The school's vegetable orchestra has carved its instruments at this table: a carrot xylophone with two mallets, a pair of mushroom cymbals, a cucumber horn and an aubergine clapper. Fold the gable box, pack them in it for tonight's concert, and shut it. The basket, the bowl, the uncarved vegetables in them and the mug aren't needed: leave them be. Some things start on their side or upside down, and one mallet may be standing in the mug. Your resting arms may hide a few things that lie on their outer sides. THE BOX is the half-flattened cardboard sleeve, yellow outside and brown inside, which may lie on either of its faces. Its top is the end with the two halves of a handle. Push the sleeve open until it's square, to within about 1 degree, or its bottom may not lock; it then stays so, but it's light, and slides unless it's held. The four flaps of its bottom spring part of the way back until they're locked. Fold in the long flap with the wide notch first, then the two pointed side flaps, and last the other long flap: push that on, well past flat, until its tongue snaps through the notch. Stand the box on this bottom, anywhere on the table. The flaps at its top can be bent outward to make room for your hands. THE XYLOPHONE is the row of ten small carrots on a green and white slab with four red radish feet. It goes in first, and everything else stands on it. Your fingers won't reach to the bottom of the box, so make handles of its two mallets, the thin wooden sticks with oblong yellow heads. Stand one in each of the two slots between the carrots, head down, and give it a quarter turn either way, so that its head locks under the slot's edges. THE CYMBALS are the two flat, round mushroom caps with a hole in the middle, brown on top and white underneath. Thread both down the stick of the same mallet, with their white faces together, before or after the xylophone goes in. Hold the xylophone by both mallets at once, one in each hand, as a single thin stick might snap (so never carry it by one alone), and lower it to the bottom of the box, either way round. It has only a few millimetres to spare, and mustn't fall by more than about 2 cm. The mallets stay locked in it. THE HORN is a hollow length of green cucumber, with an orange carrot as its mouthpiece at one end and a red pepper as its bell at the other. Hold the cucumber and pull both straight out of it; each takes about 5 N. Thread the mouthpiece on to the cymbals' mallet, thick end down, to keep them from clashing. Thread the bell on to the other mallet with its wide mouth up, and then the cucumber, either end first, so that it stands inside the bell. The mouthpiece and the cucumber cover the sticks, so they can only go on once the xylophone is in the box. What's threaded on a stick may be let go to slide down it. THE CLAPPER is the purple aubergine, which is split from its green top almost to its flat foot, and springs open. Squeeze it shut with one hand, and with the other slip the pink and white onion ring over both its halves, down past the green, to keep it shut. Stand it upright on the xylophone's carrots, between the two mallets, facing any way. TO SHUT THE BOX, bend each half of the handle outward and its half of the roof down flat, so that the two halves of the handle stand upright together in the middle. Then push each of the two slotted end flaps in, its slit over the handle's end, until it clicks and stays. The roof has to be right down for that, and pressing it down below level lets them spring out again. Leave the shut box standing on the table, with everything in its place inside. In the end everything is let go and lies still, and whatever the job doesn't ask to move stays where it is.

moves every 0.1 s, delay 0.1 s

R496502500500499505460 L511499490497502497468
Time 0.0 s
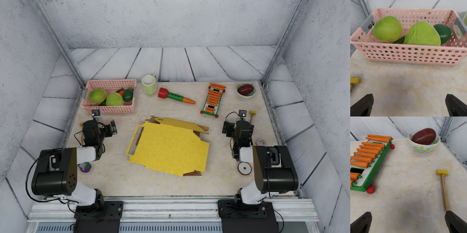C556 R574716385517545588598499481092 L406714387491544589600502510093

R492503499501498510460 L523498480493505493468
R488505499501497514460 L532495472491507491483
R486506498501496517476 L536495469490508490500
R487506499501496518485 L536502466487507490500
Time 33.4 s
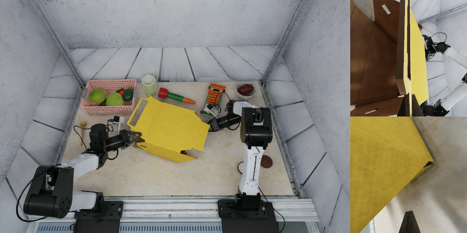C556 R532726378413549494542579544000 L458702361583527549538409484002

R511485490535516497500 L495501505500496501499
R507484505530512497500 L496501505500496501499
R501483505526512494500 L496500504501497501499
R497484502524513492500 L497500503
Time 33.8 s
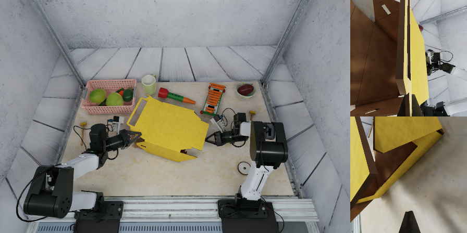C556 R534726365415551513550570551000 L457702361582527550539409485002

R494485491520513491500 L498500502
R489483489519513490500
R488483492519513489500
R487485488518515489500
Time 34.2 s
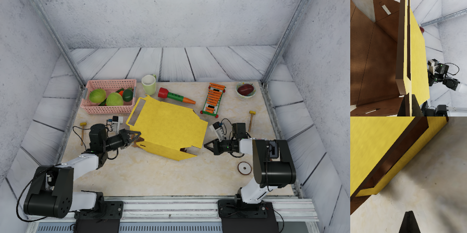C556 R531726355423557528562558553000 L457702362581527552540409486002

R486485486517516489500
R487484487517518489500
R488483488517519490500
R487482489516520490500
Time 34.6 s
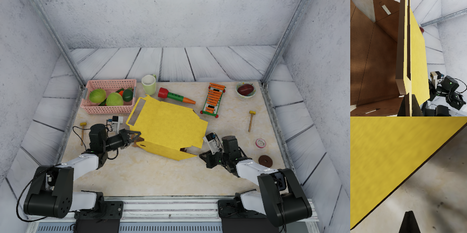C556 R524726342434564539573543553000 L457702362581527552540409486002

R486482489515521490500
R486484489514522490500
R485484501514523494500
R483482515516525499500
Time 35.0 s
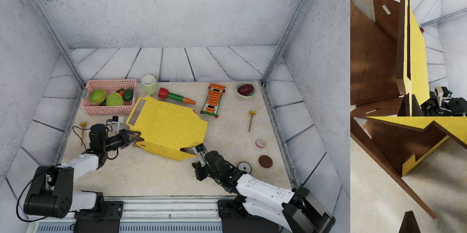C556 R515725331444568548579527555000 L457702362581527552540409485002

R485475533518522506500
R483466544521518512500
R483459548522511517500
R482458549522507518500
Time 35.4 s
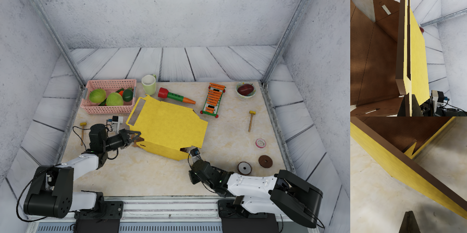C556 R514729333459569559588514545000 L457702362581527552540409485002

R479461545522503516500
R474463540522499514500
R467463533522497514500
R462460531523497515500
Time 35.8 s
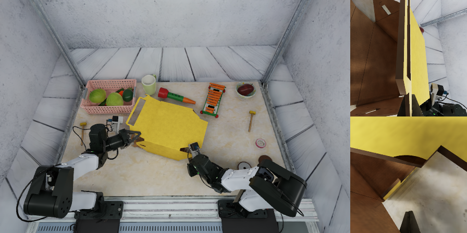C556 R512730343459562567590512543000 L456702362581527552540409485002

R466456526521498516500
R472452523518500516500
R484450509516498515500 L502501498
R492451499514497514500 L502501498
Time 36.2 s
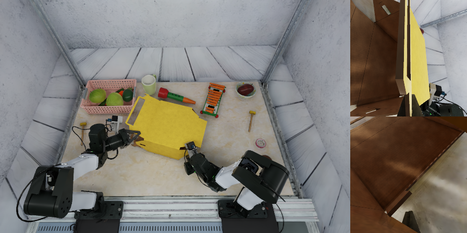C556 R509731346457558570588510546000 L456701363580527553540410485002

R497452493513496513500 L502501498
R497461495511497511500 L501501498
R497470495508497508500 L501501498
R498476494507497506500
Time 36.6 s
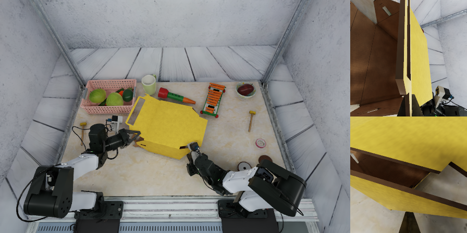C556 R510724343453551572587511549000 L456701363580527553540410485002

R500476492506497506500
R501479493506497506500
R500482494505498505500
R500484494505498504500
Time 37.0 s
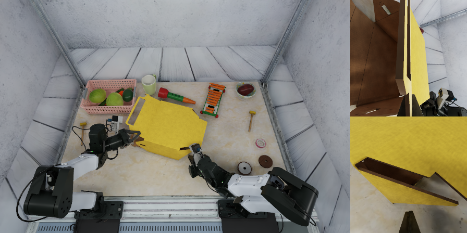C556 R512721340451550571585511551000 L456702362581527553540410485002

R500483495505498505500
R501482496505498505500
R499483498505498505500
R497484500505499505500
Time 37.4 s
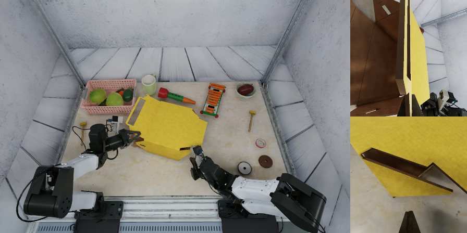C556 R513721338450551570584511553000 L456702362581527552540410485002

R496485501505500505500
R495485502505500506500
R495483503506500507500
R495482504506500507500
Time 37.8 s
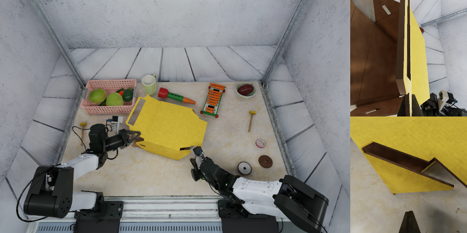C556 R514722337450552569584510554000 L456702362581527552540410485002

R494482504506500507500
R494483505505500506500
R496489504504500504500
R498493503502501502500
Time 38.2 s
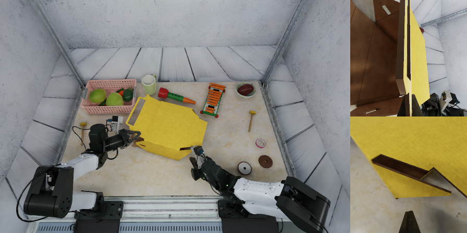C556 R513719337447547571583512554000 L456702362581527552540410485002

R499496502
hold
hold
hold
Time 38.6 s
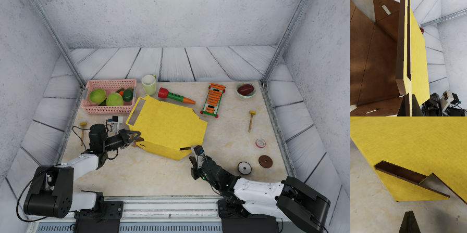C556 R513717338447545572583512554000 L456702362581527552540410485002

hold
R506502502493501505500
R512505505486502509500
R517509506480503512500
R517515502476502513500
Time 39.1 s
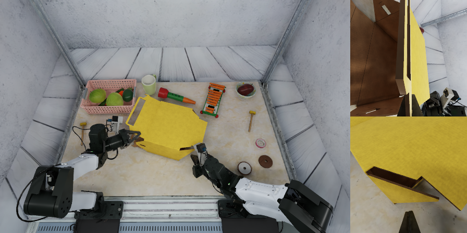C556 R516716340447545572584519550000 L456702362581527552540410485002

R513518498474499514500
R511516497474498516500
R506513498475497518500
R500511500475496519500
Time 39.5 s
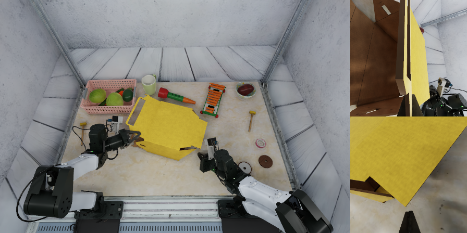C556 R524720344446552566584539537000 L456702362581527552540410485002

R494509502477496521500
R491505506479497523500
R490500509482497525500
R490496513484498526500
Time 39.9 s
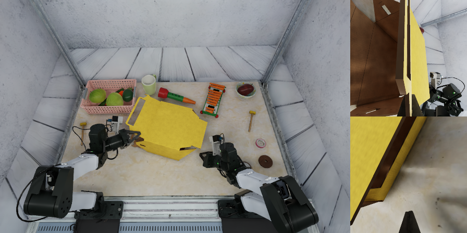C556 R526726346439558554576561522000 L456702362581527552540409485002

R490493515485499526500
R490493515486499526500
R491494515486500526500
R493495515485500526500
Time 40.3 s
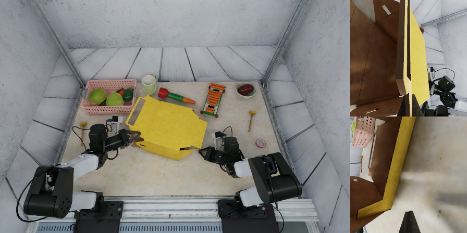C556 R525728352428552547561579507000 L456702362581527552540409485002

R491495515485500525500
R490494516486500524500
R479495516489498521500
R471496517491498518500
